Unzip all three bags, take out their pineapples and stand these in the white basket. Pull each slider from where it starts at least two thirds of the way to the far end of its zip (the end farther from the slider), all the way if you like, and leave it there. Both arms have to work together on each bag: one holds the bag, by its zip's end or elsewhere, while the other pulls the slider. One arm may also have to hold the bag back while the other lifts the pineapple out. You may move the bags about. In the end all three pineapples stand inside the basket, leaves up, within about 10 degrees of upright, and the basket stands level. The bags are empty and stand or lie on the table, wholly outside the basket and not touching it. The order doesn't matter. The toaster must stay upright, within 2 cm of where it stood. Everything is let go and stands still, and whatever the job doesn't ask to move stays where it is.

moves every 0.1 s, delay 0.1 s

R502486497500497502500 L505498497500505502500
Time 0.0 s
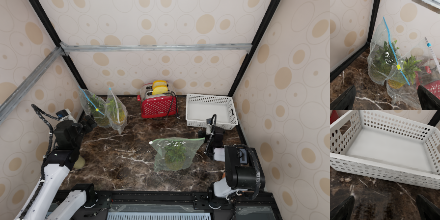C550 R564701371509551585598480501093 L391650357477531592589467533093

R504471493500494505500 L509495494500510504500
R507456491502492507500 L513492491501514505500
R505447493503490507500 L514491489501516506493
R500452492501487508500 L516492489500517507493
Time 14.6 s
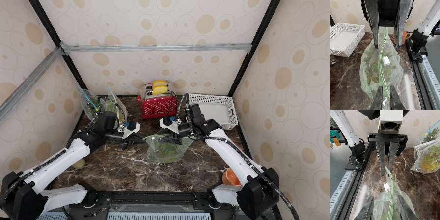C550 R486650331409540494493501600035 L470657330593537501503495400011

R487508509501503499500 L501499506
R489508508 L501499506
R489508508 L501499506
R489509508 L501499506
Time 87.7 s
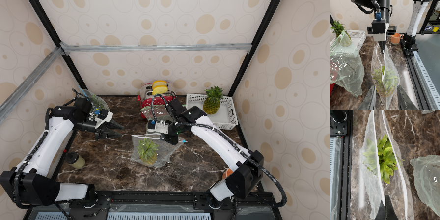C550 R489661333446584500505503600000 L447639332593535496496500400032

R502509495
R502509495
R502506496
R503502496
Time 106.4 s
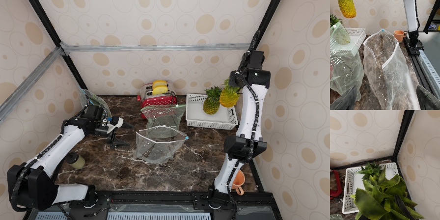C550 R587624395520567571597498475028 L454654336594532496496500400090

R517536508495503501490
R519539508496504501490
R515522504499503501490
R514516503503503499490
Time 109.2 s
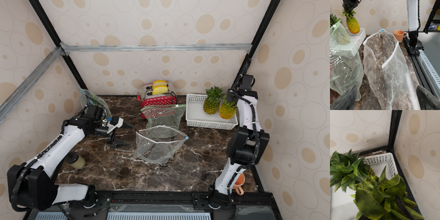C550 R597657401524571566595499468028 L454655336594533496496500400090

R500505499
R500505499
R500505499
R500505500
R500504500
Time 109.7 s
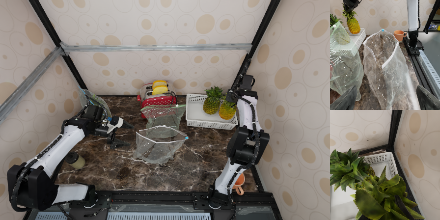C550 R597658400523572566595498468027 L454655336594533496496500400090

R500503500
R500503500
R500503501
R500503501
R500502501
R500502501
R500517501 L512501504
R500532501 L524502507
R500538501 L530502509
R501526504503500499490 L534502509
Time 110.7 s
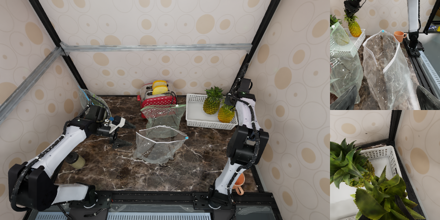C550 R596667399522575562595498469027 L457655336595531494495499400090

R503511510507500498490 L535501511501497501500
R504503510508500498490 L537502511501496501500
R503503508506500498490 L539501511502496501500
R502504504503500499490 L527500512502495501471
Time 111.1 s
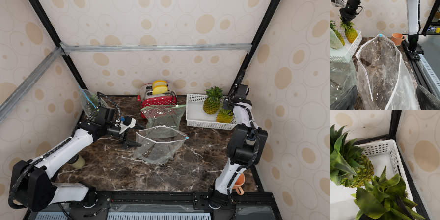C550 R596674399523574564595498469027 L468656335595531491492497400090

R501503502 L515498512503495501471
R501503501 L505498511503495501484
R501503500 L503499509503496501500
R501503500 L502500507502497501500
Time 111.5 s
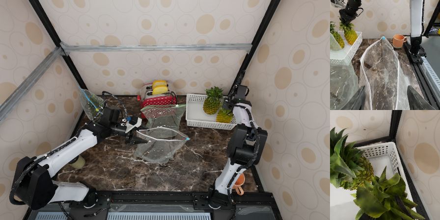C550 R597674400523573565595498468027 L473656336595531493493497400062

R500503500 L502500506502497501500
R500503500500500500537 L501501505502498501472
R500503500500500500537 L501501504502498501472
R500503499499500500530 L501501502501499501485
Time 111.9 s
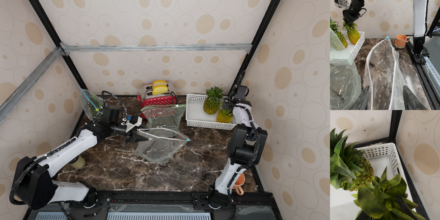C550 R597674400523572565595498468047 L473656338595532496496499400042

hold
R500498501
R500498501
R500498501 L500500499500501500477
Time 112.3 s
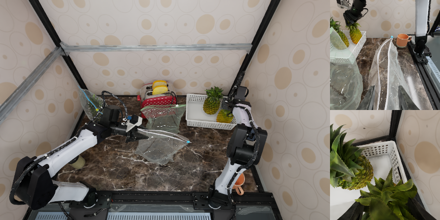C550 R597675400523573565595498469063 L473656339595532497497500400034

R500498501 L500500499500501500477
R500498501 L500499499500501500486
R500498501 L500499499500501500486
R500498501 L500499499500501500486
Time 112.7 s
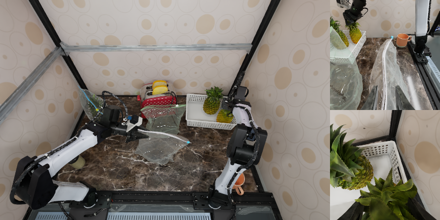C550 R597675400523573565595498469063 L474657339594533497497499400026

R497486493
R494474484 L500498499
R493469481 L500497499
R491458476 L500497499
R491456476 L500497500
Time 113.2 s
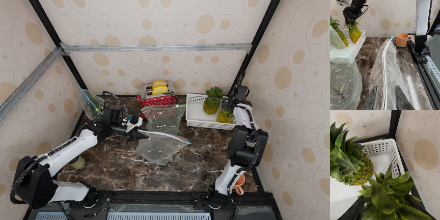C550 R596672397523574564595498469063 L473657339594533496496499400026

R491461477 L501497500
R490469478 L501497500
R491476480 L500498500
R491481481 L500498500
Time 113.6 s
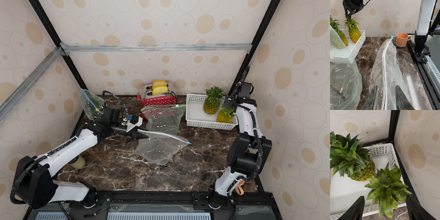C550 R594662392523572565595498469063 L473657338594533496496499400026

R493482484 L501498500
R493482486
R494482487
R495482488
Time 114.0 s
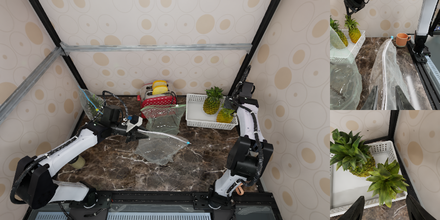C550 R593660388523573564595498469063 L473657338594533496496499400026

R495482488
R495481488
R495483490
R496485492
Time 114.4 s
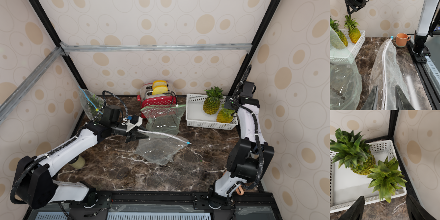C550 R592658386522574564595498469063 L474657338594533496496499400026

R497487494
R497489495
R497489495
R497489496
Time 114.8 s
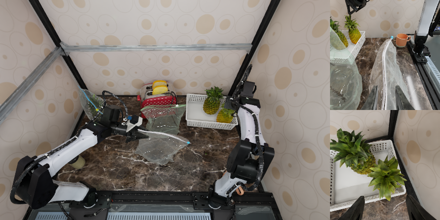C550 R592657385522574564595498469063 L474656338594533496496500400026

R498492498
R498497500
R498502500
R499503500
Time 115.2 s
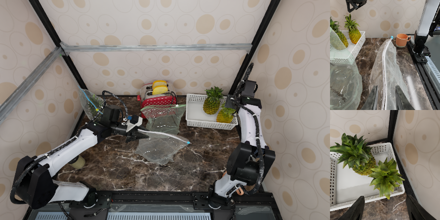C550 R592653385523572565595498468063 L474656338594533496496500400026

R499503500
R500503500
R500503500
R500503500
R500503500
R500503500
R500503500
R500502500
R500502500 L494490500
R500502500 L488479499
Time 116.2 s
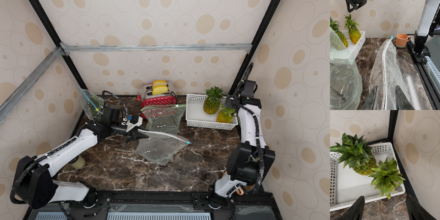C550 R591653385523572565595498468063 L474656338594533496496500400026

R500502500 L474478498499495500490
R500502500 L461483494499490500490
R500502500 L463491491498490500490
R500502500 L461497487498489500490
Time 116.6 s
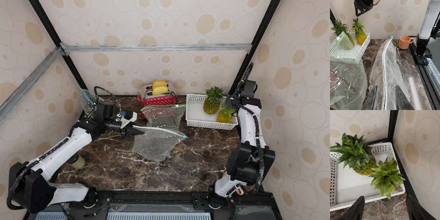C550 R591653385523572565595498468063 L467649340595532503503501400026

R500502500 L460505488496487501490
R500502500 L456511490495485501490
R500502500 L455509489496485501490
R500502500 L455508489496485500490
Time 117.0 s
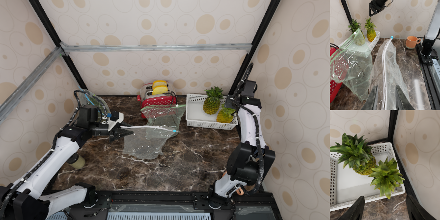C550 R591653385523572565595498468063 L454646339593531517518502402026

R500502500 L457508489496486500490
R500502500 L458509487495485500490
R500502500 L458510487495484499490
L467511487496487499490
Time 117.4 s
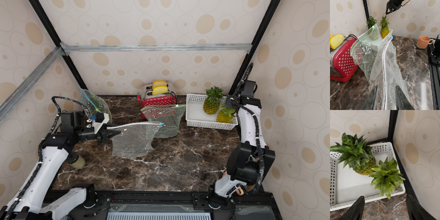C550 R591654385523572565595498468063 L439645339588531536537503407026

L471511488496486499490
L473510489496484498490
L469509492496479498490
L469508493496477498490
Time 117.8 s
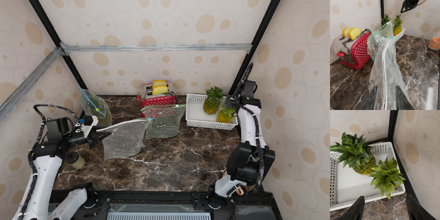C550 R591654385523572565595498468063 L428645337580531551553503415026

L472509498495476498490
L474511503494475498490
L478512511494473498490
L479510518496471498490
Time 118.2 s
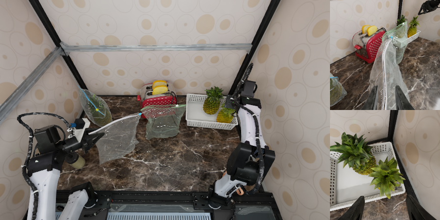C550 R591654385523572565595498468063 L421644335567530568570503429026

L484509528497469498490
L488507536498468499490
L492504544499466499490
L492502551501462499490
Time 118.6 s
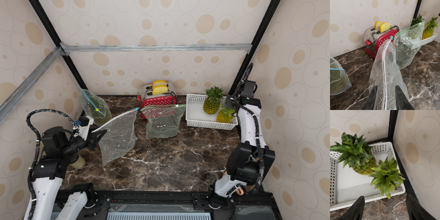C550 R591654385523572565595498468063 L423646341554532578582499443026

L485502542501467499490
L483501542502465499490
L483497543504464500490
L489493532505472500490
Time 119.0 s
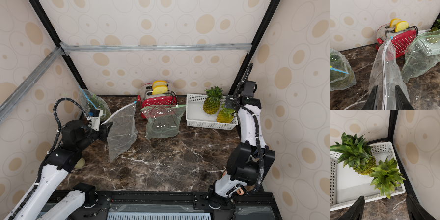C550 R591654385523572565595498468063 L426650353534537586593498464026

L488488536507472499490
L486485540507470499490
L487481532508475499490
L490483534508479499490
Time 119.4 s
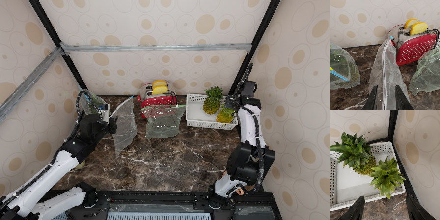C550 R591654385523572565595498468063 L429652364516539591599500483026

L487485536508480498490
L490486536507483499490
L491488539506484499490
L490488538506484499490
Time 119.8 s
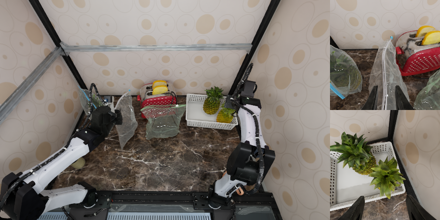C550 R591654385523572565595498468063 L430652375503537593600500497026

L490488537506485499490
L489491532505486499490
L487493526505487499490
L486494522504488500490
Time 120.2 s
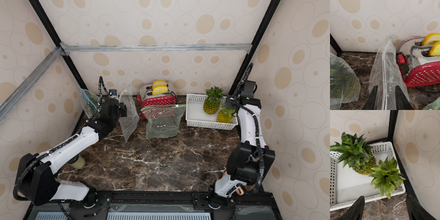C550 R591654385523572565595498468063 L432652386495536593600500505026

L485495519504489500490
L485495513504491500490
L485498507503492500490
L486500504503493500490
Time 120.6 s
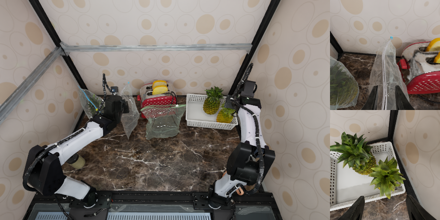C550 R591654385523572565595498468063 L432652391491535593600499510026

L486503503503493501490
L487506503503494501490
L486510502502494501490
L486513500501494502490
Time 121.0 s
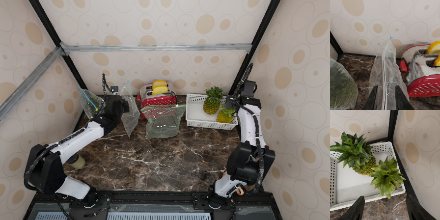C550 R591654385523572565595498468063 L432652392491533594599498511026

L486513500500494502490
L486510500500494502490
L486509499500494502490
L486509499499494502490
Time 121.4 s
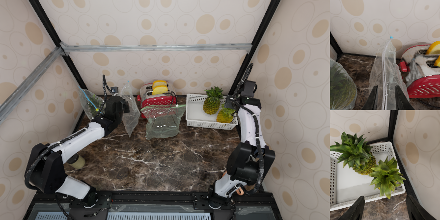C550 R591654385523572565595498468063 L432653393491532594599497511026

L486509498499494502490
L487508499499495502490
L491506499499496502490
L495504499
